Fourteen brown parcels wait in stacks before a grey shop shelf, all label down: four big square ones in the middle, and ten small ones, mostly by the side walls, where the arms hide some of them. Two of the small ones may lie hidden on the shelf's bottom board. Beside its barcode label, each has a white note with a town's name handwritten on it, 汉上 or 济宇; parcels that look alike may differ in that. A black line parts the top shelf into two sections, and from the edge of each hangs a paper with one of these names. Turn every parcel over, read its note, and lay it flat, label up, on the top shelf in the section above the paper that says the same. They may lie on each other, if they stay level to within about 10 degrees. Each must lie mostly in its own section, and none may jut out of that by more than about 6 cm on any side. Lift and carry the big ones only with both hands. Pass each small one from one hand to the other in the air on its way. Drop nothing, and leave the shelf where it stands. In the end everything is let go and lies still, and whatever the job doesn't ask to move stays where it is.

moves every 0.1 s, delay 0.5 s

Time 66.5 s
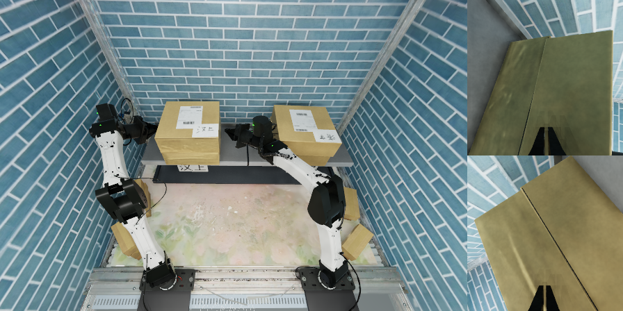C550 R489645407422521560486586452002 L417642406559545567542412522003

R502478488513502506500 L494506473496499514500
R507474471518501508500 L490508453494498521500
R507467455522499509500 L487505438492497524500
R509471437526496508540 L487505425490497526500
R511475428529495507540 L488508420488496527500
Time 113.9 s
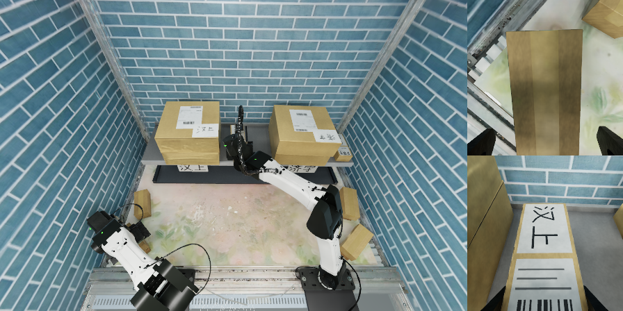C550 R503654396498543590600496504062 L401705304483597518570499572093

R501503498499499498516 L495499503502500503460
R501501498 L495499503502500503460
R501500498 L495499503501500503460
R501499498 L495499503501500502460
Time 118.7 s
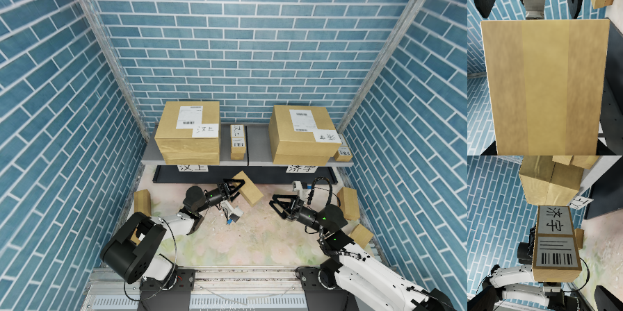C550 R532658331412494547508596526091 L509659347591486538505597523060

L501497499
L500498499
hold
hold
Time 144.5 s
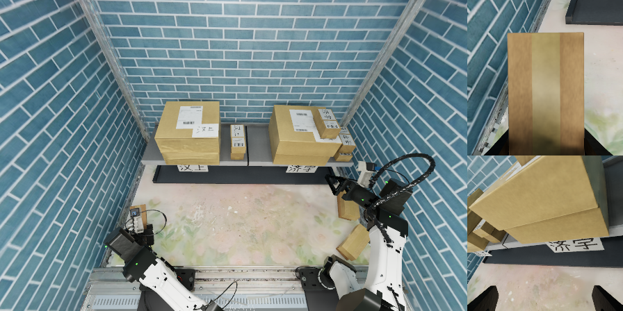C550 R588650349454527584580554527087 L407692319465559573594524526055

R444484475500479529500 L546444530531530531490
R454484483499482526500 L550443525533529531490
R462482488499485524500 L553442521534529530490
R472486503498492519500 L556446516535528529490
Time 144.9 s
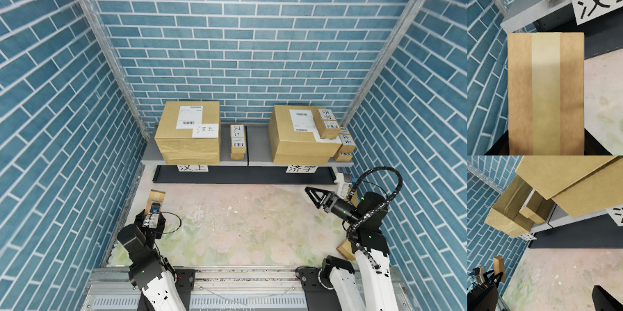C550 R564653338430513570554574541087 L420682330483536592589545498055

R478491511497497514500 L557447512537528528490
R477491512499498509500 L560450506539527528490
R475492509500498505500 L562452502540527527490
R483488505503499503500 L564457497541526525490
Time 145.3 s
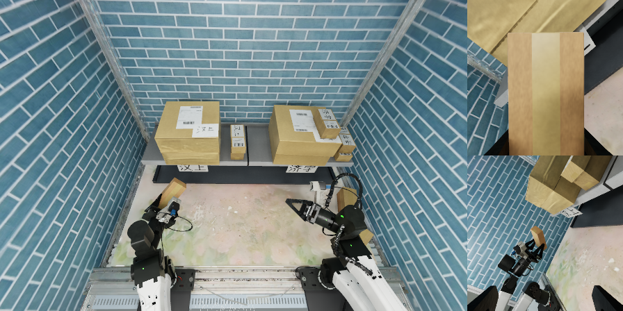C550 R543655328411496546520586546087 L436670339512512598571569483055

R493482505505502503500 L563461494542526524490
R500478506507504504500 L563463492543526522490
R501480505507503504500 L563461491544526520490
R501482505506503503500 L564461490544527518490
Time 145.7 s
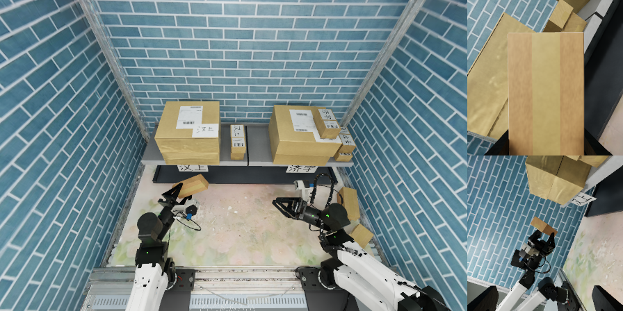C550 R533660330408493538508593537087 L455662345544496590545587482055

R501483504506502503500 L564466490543527516490
R501486504505502502500 L559473492538525513490
R501490502503501502500 L554482494533523511490
R500496501 L541485496525516507490
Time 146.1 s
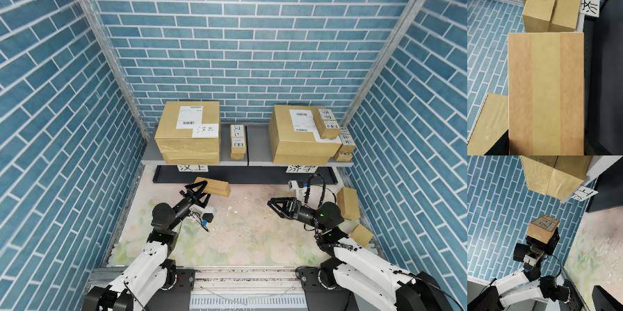C550 R530660330407493537508593535087 L477661346572491568519598494055

L531487499518511503490
L516490498511506501490
L508492499507503500490
L502494498504501499490
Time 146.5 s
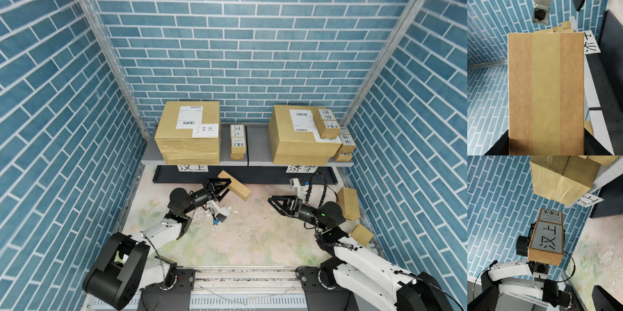C550 R530656331408489538506592540087 L500655346592487536504596526055

L502494498503500499490
L501495499
L501495499
L501495499
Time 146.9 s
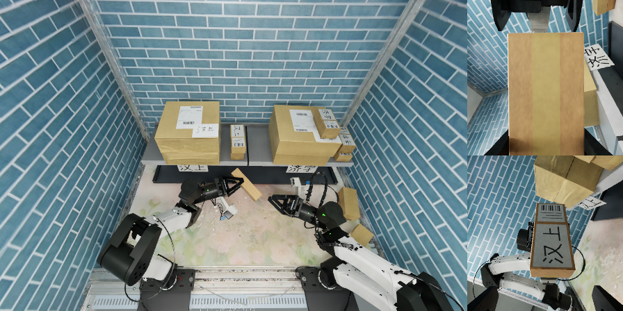C550 R530656331409488539506591541087 L508653346596486525503593537055

L501495500
L500495501
L499496501
L499498501
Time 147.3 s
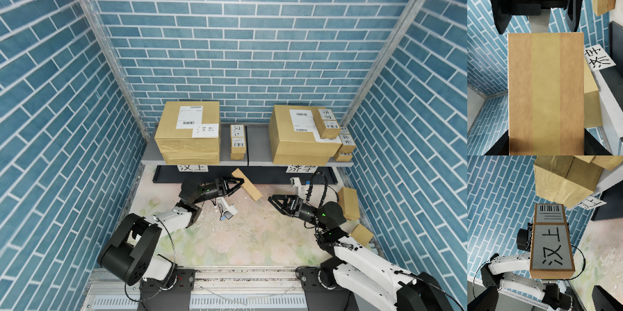C550 R530656331409488539506591540087 L508653346596486524503592539055

hold
hold
hold
hold
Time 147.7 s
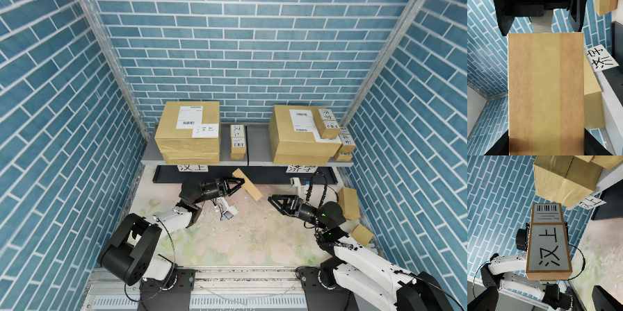C550 R530656331409489539506591540087 L508652346596485524504591540055

hold
hold
hold
hold
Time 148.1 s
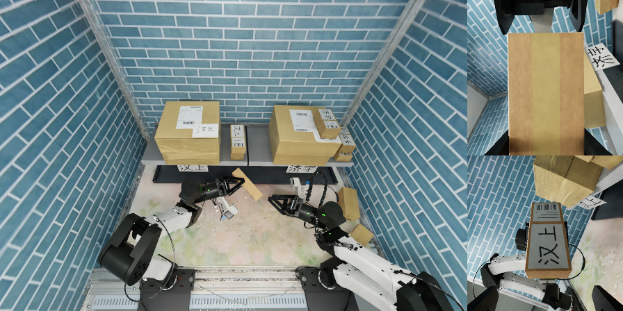C550 R530656331409489539506591540087 L508652346596485524504591540055

hold
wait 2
R493495507503504502500
R486489513506507504500
R473490517505506504500
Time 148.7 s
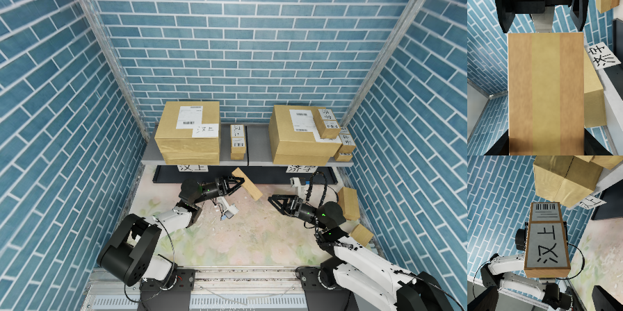C550 R530656331409489539506591540087 L508651346596485525504591541056

R466488520505505504500
R468487515505502503500
R474488511504501502500
R488487506505501502500
R496488504505502502500
R501491503505502502500
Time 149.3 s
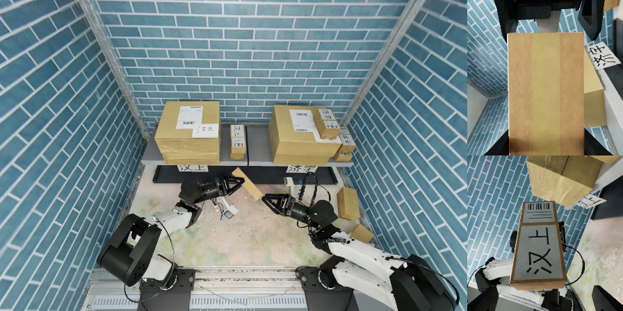C550 R521658334409490539506593538087 L508651346596485525504591541056

R501493502504501501500
R501493501504501501500
R501493501504501501500
R501493501504501501460
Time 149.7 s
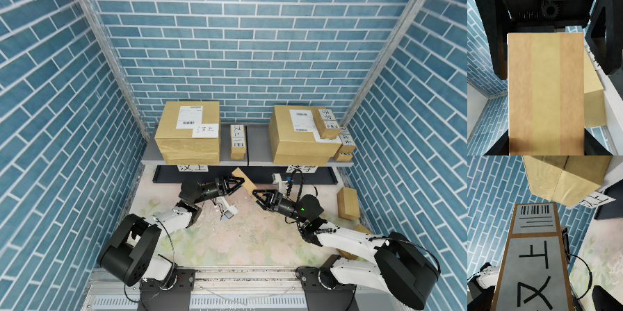C550 R514657336408490538505593537087 L508651346596485525504591541056

R501494501503501501460
R501496500502500501460
R501499501501501500460
R501499501501501500460
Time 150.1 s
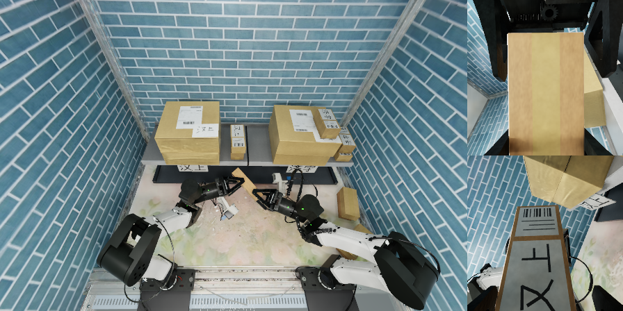C550 R514656337409489539505592538087 L508651346596485525504591540056

R500499500500500500460
hold
hold
hold
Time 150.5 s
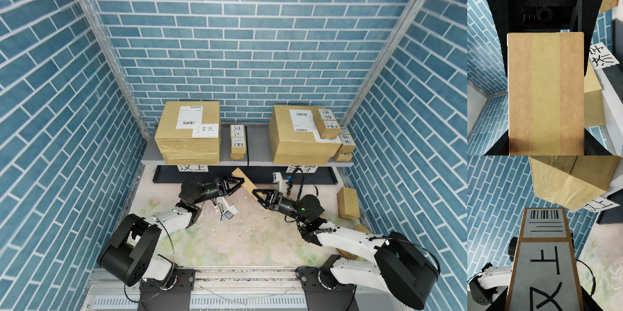C550 R514655337409487539504591540056 L508652346596485525504592540055

hold
L500499500500501500533
L500499500500501500533
L501499500500501500528
hold
L490500493499503499500
L479500486498506498500
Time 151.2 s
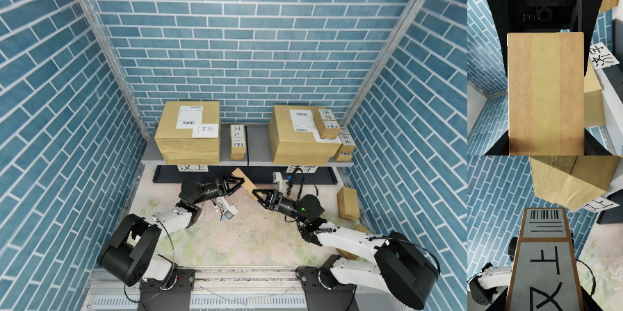C550 R514655337409487539504591541056 L508652346596485525504592540057

R510513501498504495490 L469504487488505496500
R520525504497507490490 L465507492479502494500
R513526510500513481490 L476507496466502491500
R503529519502518472490 L487506499457503488500
